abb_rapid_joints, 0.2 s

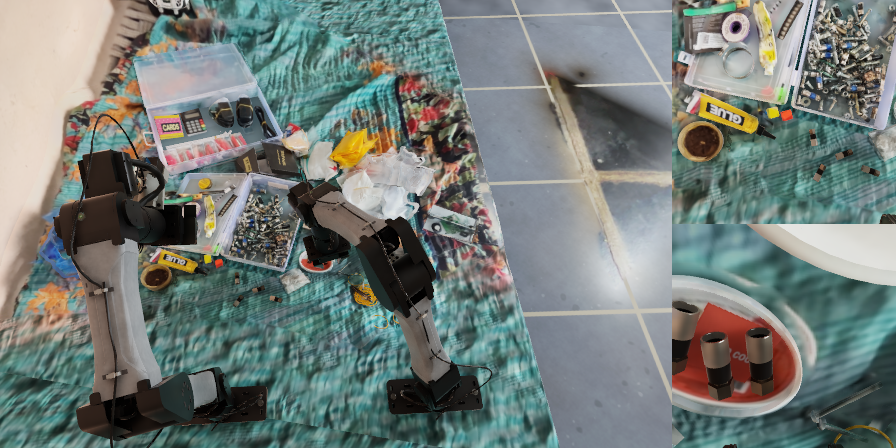R joints 33 123 94 -67 0 20, 317 -18 36, -9 -6 -99, 23 -97 4, 40. L joints 12 76 97 -84 5 12, 273 273 317, 46 1 -89, 0 -100 -1, 92. Camera -116 -29 975, 50 -1 -87, -5 -100 -2
T_ROB_R: MoveAbsJ [33.5,123.1,94.3,-67.4,0.0,20.4], vmax, fine, tool0;
T_ROB_R: g_MoveTo 40.4;
T_ROB_L: MoveAbsJ [12.4,76.4,97.3,-83.7,5.3,11.5], vmax, fine, tool0;
T_ROB_L: g_MoveTo 92.2;

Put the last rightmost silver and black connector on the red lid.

T_ROB_R: MoveAbsJ [33.6,116.7,100.6,-74.4,0.0,20.0], vmax, fine, tool0;
T_ROB_R: g_MoveTo 59.9;
